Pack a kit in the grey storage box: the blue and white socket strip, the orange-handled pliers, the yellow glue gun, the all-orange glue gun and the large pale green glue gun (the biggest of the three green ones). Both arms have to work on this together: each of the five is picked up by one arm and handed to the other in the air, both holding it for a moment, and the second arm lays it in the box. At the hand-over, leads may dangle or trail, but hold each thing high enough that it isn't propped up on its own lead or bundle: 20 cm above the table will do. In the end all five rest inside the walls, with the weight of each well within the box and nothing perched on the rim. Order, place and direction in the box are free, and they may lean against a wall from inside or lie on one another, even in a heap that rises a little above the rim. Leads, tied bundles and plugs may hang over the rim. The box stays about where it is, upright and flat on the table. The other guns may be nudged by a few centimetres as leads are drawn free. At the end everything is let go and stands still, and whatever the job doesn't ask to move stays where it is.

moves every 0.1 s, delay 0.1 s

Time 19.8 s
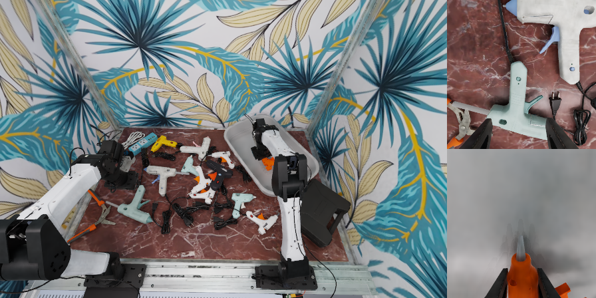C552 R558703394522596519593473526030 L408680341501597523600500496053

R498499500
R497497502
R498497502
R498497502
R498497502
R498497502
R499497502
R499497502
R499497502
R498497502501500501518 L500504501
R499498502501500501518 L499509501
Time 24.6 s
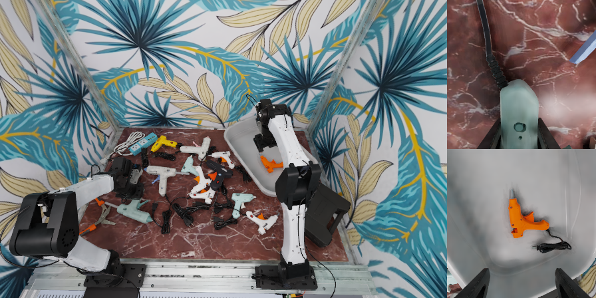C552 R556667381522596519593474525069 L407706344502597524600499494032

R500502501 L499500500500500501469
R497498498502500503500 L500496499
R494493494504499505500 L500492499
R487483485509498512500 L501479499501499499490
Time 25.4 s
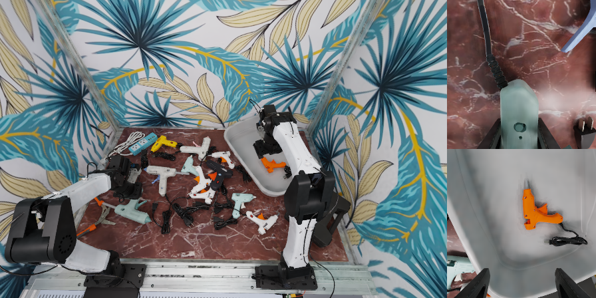C552 R552664371508596525595485526069 L407699342504597523600498495032

R459443481533493535500 L530412504505490476490
R459447482532492536500 L535412499502489472490
R458446482531491536500 L538412495500488469490
R458442480532490536500 L539411493499489468490
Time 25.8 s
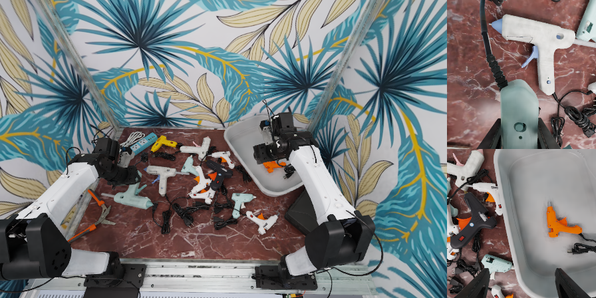C552 R542651361480584550596506529069 L414675346519593530598479503032

R458438478533489536500 L539408493499489467490
R459435475532488536500 L544411492498490466490
R458433473532486536500 L550417492496491465490
R457431471532484536500 L562431491491494463490
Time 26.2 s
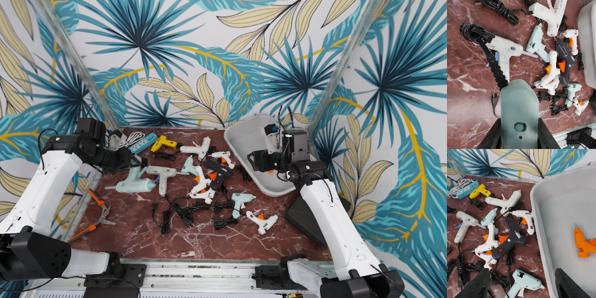C552 R532640352454558567589526538069 L423648347539585535588454513032

R459432468532483536500 L573439491489496461490
R460430465532482535500 L583444491487499459490
R462427462532482535500 L586444492486500458490
R464424459532481535500 L585441497485501457490
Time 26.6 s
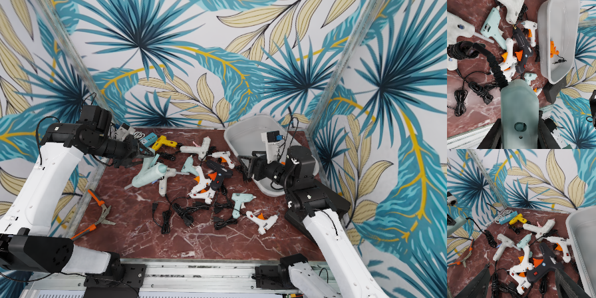C552 R520628343432523570572540556069 L443635345562573528569432524032

R467424456532481535500 L584438500485502457490
R468424456531481534500 L583435503484504457490
R469424457530481534500 L582432503484507457490
R472428466528484531500 L574433502485509460490
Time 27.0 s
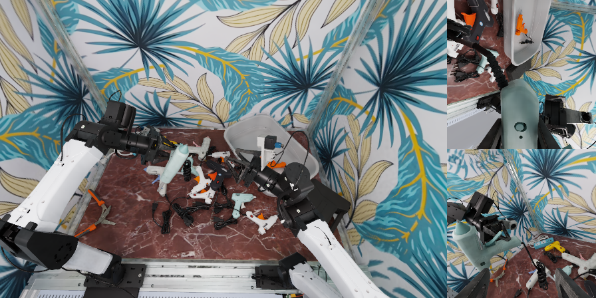C552 R507613334419486557546544577069 L468626344584553515544419540032

R475436476524487528500 L565435501487511464490
R484448485519492522500 L548444498491510471490
R493453489516496518500 L534452496495510477490
R504457488515499514500 L519459494500508483490
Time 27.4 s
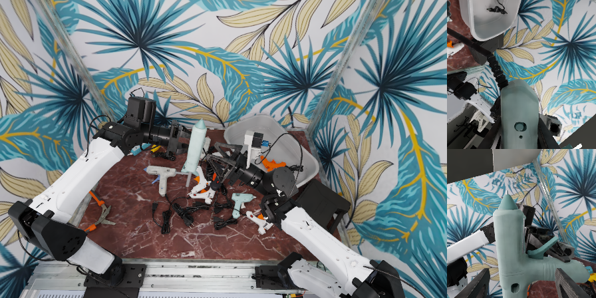C552 R494603331416463541525540588069 L486616346595530504523418553032

R509464486512500511500 L510467493503507488490
R510474487510501508500 L506473492504506491490
R508480489507501506500 L505477491504505493490
R508482490507500505500 L504478491505505493490
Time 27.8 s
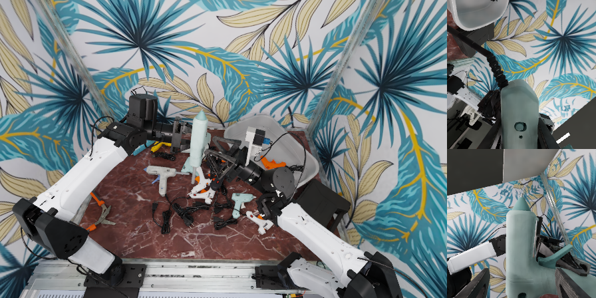C552 R494597330419455538523536591069 L489613347597524502519419555032

R507484491506500504500 L504478491505505494490
R507486491505500504500 L503480491505505494490
R505489493504500503500 L502484493505504496490
R504492495503500502500 L501487495504502497490
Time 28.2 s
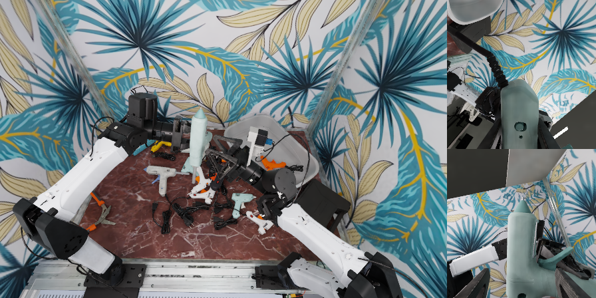C552 R495594328420451536522533592069 L490610346598520499517418554032

R502496498 L499490497503500498490
L499492498
L498493499
L498495498
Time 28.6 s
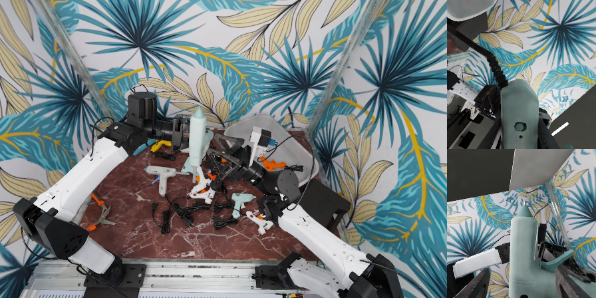C552 R495592327421449535521531593069 L491609345598518498516416552032

L498495498
L498496498
L499498499
hold
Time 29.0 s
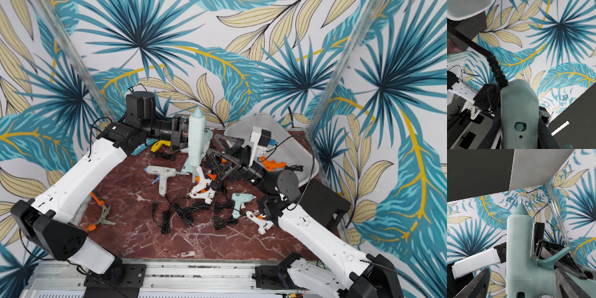C552 R495592327421449535521531593069 L490607345598517498516416551032

L500502502
L500502503
L500502503
L500502502
L500502502
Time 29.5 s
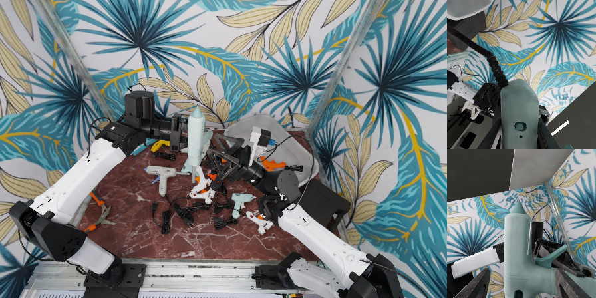C552 R495592327421449535521531593069 L490607344599517498516415551032

L500502502
L500502502
L500502501
L500502501
R498497500500500499500 L500502501
R496495501499500498500 L500502501
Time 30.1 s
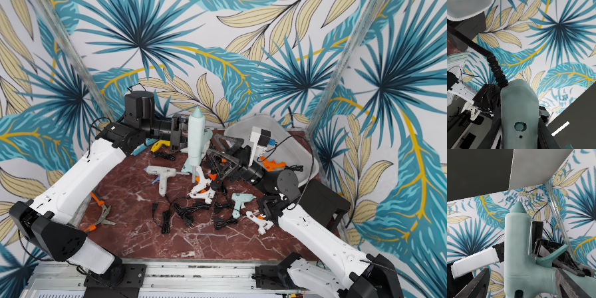C552 R495593328421450535521531593069 L490607345598517499515415551032

R491489503499499497500
R486486506498499496500
R478485508498498496500
R472489513497498494500
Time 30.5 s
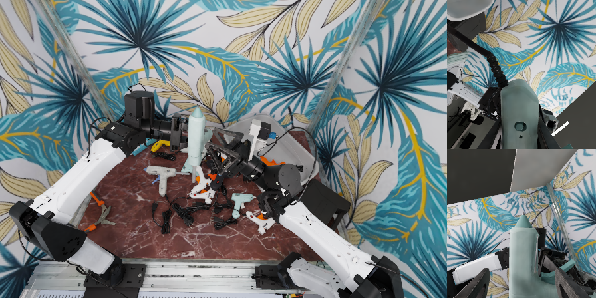C552 R494586328421449534520531593069 L490607345598517499515415551032

R472498516496500494500
R474502516497501495500
R481505512498502496500
R486506511498502497500
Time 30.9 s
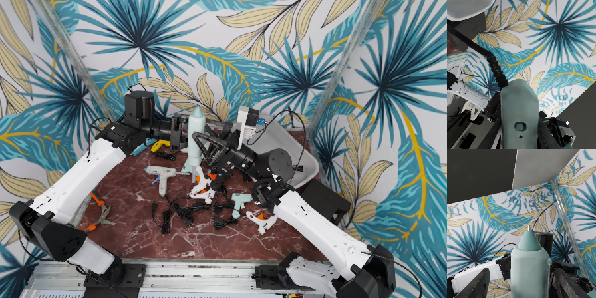C552 R487581330418452532518532593069 L490607345598517499516416551032

R492506508499503498500
R495505507499503498500
R496505506
R496505505
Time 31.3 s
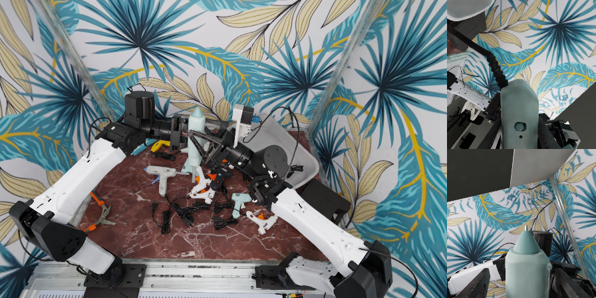C552 R485581331418454533519533593069 L490607345598517499516416551032

R496505505
R497504504
R497504504
R498503503
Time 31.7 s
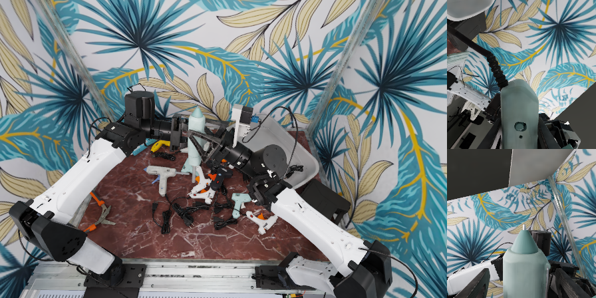C552 R484582332418455534520533592069 L490607345598517499516416551032

R498502502
hold
hold
hold
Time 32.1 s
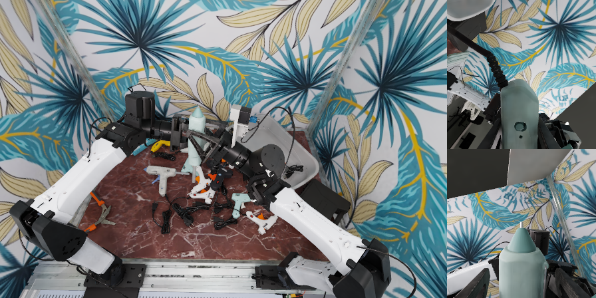C552 R484583333418455535521533592069 L490607345598518499516416552032

hold
R500499499501499501460
R500500499501499501460
R500499499501499501460
R501499499500500501461
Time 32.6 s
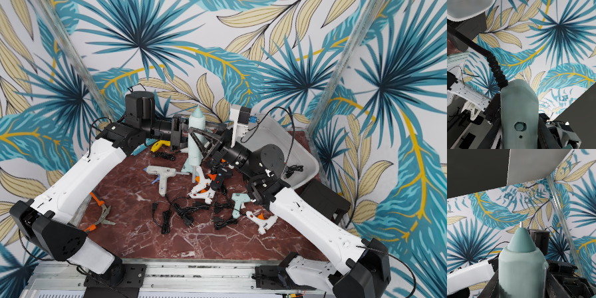C552 R484583333418455535521533592040 L490607345598518499516416552032

R501499499500500501461
R501499499500500501461
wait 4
L500500500501500500526
L500500500500500500526
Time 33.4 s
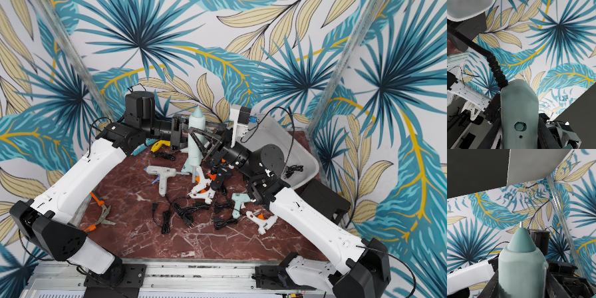C552 R484583333418455535521533592040 L490607345598518499516416552032

L500500500500500500523
R502497499
R503494498 L500503500
R503494498 L500503500
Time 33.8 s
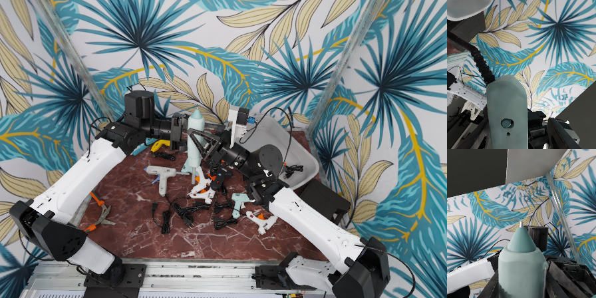C552 R483584333417456535521534592040 L490606345599517499515415551056

R508496498502501500490 L494502500
R513499498501502499490 L487501501500499501500
R526501504497507495490 L473505504503498502500
R537501508494511492490 L459508507507496503500
R546499520489517486490 L447518513514494507500
R548500530485520482490 L442527514519495511500
